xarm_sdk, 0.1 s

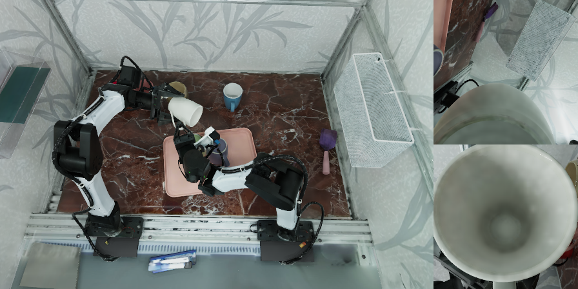R 301 75 223, 94 33 2, 3 -2 -100, 13. L 369 85 237, -5 -98 -21, 42 -21 88, 93. Camera -163 -46 989, 46 -1 -89, 2 -100 2
right.set_servo_cartesian([301.2, 74.9, 223.4, -88.8, -1.8, -70.8])
right.set_gripper_position(114)
left.set_servo_cartesian([368.8, 85.0, 237.0, 103.3, 25.1, 2.8])
left.set_gripper_position(827)

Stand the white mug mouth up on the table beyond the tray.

right.set_servo_cartesian([301.2, 75.3, 256.1, -83.6, 3.2, -69.9])
right.set_gripper_position(0)
left.set_servo_cartesian([370.3, 96.0, 228.9, 106.1, 26.0, 4.9])
left.set_gripper_position(850)
